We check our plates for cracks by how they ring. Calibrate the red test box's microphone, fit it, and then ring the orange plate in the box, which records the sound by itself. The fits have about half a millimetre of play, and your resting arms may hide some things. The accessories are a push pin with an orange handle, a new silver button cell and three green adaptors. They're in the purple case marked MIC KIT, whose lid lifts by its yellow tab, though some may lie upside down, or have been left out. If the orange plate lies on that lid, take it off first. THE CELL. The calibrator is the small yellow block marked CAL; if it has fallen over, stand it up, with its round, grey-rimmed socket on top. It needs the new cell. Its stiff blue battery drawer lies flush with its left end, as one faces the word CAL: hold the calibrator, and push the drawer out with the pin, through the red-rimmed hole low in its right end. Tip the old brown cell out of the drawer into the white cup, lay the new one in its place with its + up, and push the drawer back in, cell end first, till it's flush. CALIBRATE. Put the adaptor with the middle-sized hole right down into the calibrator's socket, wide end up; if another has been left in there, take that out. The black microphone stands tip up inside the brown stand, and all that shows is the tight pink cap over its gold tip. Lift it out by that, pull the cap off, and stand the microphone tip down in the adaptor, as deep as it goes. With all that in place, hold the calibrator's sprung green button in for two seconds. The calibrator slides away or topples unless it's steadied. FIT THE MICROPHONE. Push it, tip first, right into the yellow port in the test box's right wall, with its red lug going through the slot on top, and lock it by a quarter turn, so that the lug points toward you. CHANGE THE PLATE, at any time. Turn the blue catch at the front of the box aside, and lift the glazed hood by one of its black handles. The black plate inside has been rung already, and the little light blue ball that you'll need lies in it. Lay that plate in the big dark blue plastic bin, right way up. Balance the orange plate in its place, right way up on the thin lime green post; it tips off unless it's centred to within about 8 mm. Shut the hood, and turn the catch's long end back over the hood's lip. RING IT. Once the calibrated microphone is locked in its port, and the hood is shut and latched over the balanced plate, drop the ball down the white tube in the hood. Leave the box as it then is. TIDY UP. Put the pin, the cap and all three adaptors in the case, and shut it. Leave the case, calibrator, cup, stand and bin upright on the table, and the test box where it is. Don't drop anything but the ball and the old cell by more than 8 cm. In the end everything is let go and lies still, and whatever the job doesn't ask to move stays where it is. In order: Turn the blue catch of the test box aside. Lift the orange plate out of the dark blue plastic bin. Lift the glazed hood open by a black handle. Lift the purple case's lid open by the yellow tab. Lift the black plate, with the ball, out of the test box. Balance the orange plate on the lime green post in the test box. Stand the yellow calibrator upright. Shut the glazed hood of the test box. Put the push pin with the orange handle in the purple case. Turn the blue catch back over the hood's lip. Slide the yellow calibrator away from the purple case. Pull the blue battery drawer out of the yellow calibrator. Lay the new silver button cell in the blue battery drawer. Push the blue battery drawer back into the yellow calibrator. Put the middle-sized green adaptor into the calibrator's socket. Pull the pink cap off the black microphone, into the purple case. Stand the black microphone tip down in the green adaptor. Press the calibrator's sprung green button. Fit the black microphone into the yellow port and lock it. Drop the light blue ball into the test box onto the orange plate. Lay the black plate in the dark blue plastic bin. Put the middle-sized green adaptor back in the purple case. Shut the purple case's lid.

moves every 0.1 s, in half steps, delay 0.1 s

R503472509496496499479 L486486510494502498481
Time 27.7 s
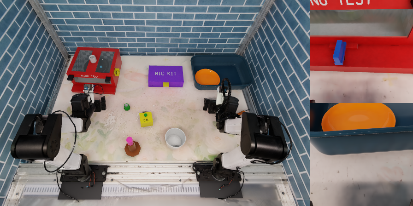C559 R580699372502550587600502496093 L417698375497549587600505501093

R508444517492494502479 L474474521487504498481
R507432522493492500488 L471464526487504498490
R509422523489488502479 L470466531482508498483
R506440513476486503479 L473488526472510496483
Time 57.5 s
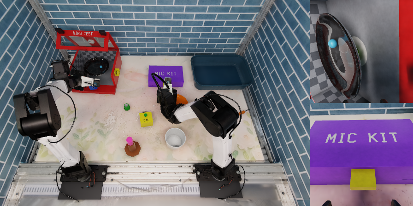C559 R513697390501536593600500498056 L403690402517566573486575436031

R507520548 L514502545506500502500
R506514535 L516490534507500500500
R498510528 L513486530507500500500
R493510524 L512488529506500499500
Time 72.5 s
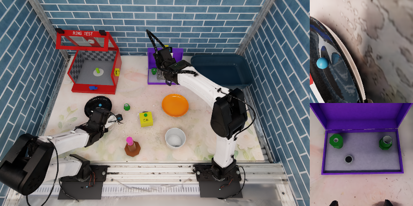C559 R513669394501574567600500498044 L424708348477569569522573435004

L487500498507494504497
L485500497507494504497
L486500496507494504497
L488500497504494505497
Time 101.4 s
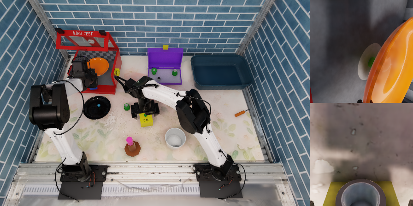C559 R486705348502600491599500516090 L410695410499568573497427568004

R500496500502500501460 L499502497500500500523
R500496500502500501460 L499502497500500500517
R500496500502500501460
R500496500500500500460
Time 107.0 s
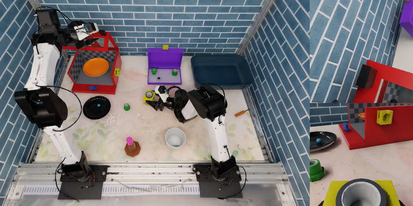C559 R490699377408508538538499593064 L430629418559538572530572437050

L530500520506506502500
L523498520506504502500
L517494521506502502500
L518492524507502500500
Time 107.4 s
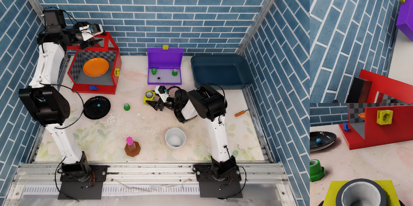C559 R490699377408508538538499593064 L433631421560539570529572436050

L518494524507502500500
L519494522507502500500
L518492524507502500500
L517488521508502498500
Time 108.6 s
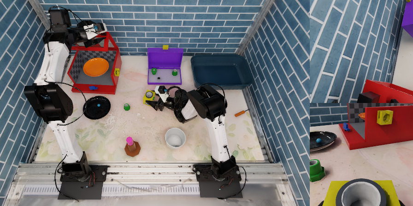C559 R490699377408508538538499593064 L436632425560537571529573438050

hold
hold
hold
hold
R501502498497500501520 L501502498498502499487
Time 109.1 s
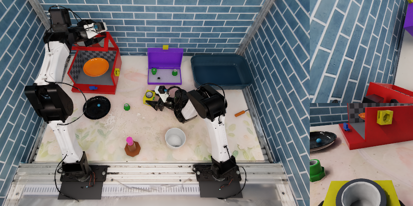C559 R490699377408508538538499593064 L436631425560536572529574439050

R501502498500500500520 L501502498498502499487
R501502498500500500518 L501502498497500501492
R500492500
R501484503
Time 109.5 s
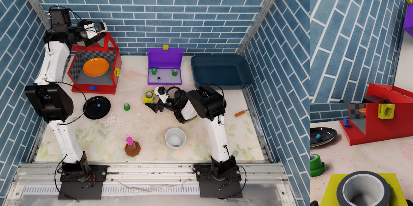C559 R490702376408510537537500593082 L436631425560536571529574439038

R501484503 L499504497
R522464495 L500504488502500501500
R542444487502502504500 L500502481505502503500
R539444488 L500500481505502503500
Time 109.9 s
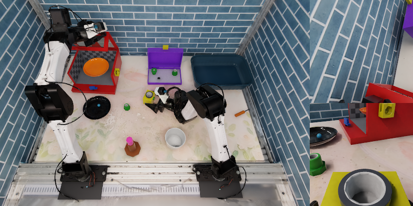C559 R492702374408512537538501593082 L436633425561537571529573437037

R555442493504512505500 L499490476511502505500
R568458492501522506500 L498492470514504507500
R564476487497524505500 L498492470514504507500
R569472497497534505500 L497500465516504508500
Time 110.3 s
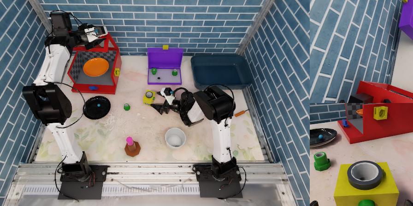C559 R501699371411513543544504590082 L436635423560536571527575439037

R572466504498542506500 L498508456519506508500
R583464502498550506495 L496526440524508511492
R588466505498554506495 L496538433528510512492
R564466511500542507500 L498526448524510511495
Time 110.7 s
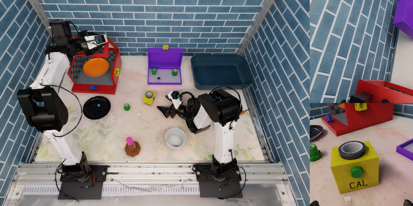C559 R511699367421518559561508579078 L435640415560532573524580445030

R565466514500542507500 L500532452527512510495
R572468511500544507500 L498536453532510514495
R562470507500538507500 L496532455526508512500
R568472506500542507495 L498540456526508512500
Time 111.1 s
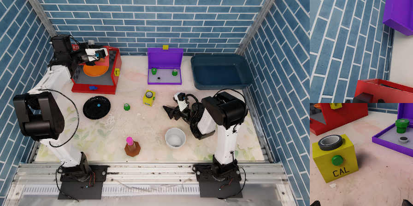C559 R520699366434521572575511566078 L435648408562528573518586452026

R572472507500546507495 L499542458532508514500
R562474505501538506500 L496532462528506512500
R566476505498540506500 L495540463528506512493
R573478505497544505500 L495540468532506514493
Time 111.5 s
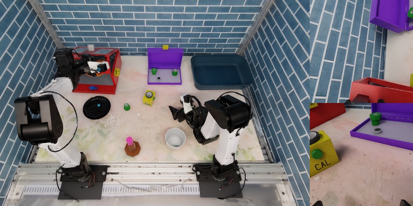C559 R528699365447524581585512552074 L435656404563523574513591460023

R565482502497538505500 L495534471528506512500
R568488502495540504500 L496546473526506512500
R570494499492542504500 L495552478530506513500
R567496496492538504500 L494560480526504512500
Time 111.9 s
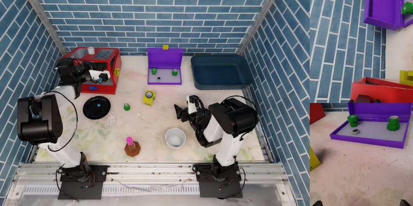C559 R536699364462527588592514536074 L435663400564517575508595471020

R575494495492544504494 L495578478524504514495
R585498494491550503494 L494580480529504514495
R568498495493540503500 L494556484526502512500
R575500492492544502500 L494556484526502512500
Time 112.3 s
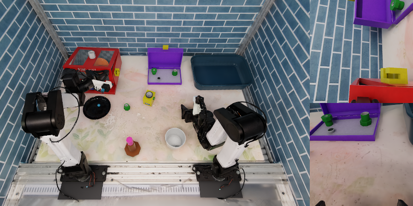C559 R545698363479530593597515517069 L435677398566514574503598479015

R581504489489548502500 L493554488530500513500
R595504483486554503495 L496548492532500514500
R603504482486558503495 L499546494526500512500
R604512480484560502495 L497522493521498509500
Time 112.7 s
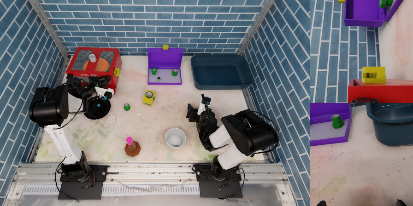C559 R556697362499534594599516496064 L435685397566508574498600490015

R603518475482560502500 L497502493514498507500
R602516476482560502500 L496502492507498504500
R601506481484560502500 L496502492
R600502482487560501495 L498504492
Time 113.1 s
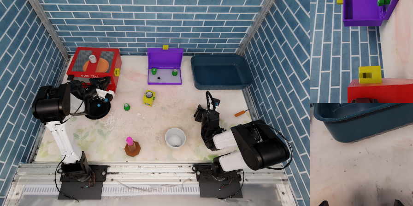C559 R569699359523542588594514468062 L435685398566506575497600495015

R598504478486560500495 L498502492
R600506472486560500495 L497502493
R598504471486558500500 L498502496
R597504468486558500500 L497502498
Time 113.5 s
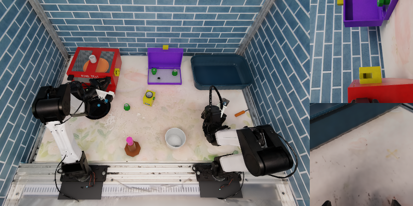C559 R583701357546548575582510443056 L435685397566505575496600497015

R593504468486558500500 L497502501
R567502475489544498500 L497502501
R561504476489540498495 L497502501
R558506474489536498495
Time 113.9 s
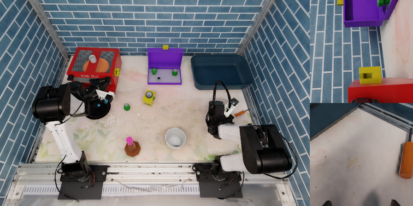C559 R593701354559552561569507428055 L435685397566505575495600498015

R561502476491536499500
R548498481495530497500
R539496485495526497500
R535496487495524497500
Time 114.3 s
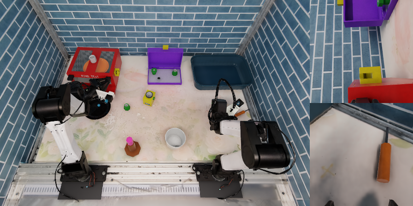C559 R600703352567556549558503418052 L435685397566505575495600498015

R535492490498524496500
R535492490498522496500
R532492488498520496500
R532490488498520496500
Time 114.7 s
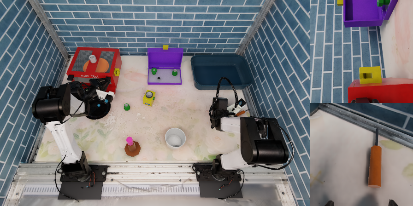C559 R603703351570557543551501414052 L435685397566505575495600497015

R531490489499520497500
R525490490499516497500
R520492492501514496500
R514492493501510496500
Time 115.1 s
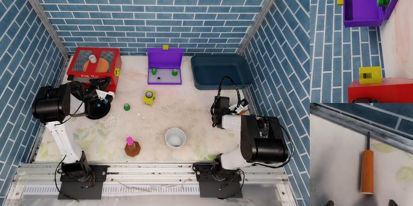C559 R605703351572557539547500412052 L435685397566505575495600497015

R513490494501510496500
R512488496501508496500
R514488497502508497500
R512490496502508497500
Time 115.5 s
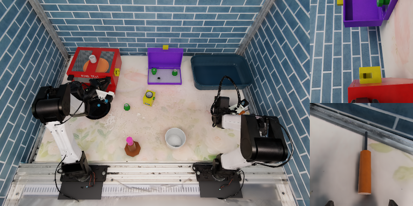C559 R606703351573557537546500411052 L435685397566505575495600497015

R508494496501506498500
R504496498
hold
hold
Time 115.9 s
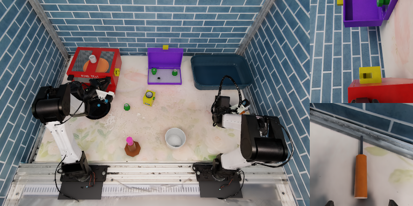C559 R607702350575556536543499410052 L435685397566505575495600497015

hold
hold
R517510511 L500502500500500500519
R532522521503498499500 L500502500500500500519
R545528530 L499496502503500499511
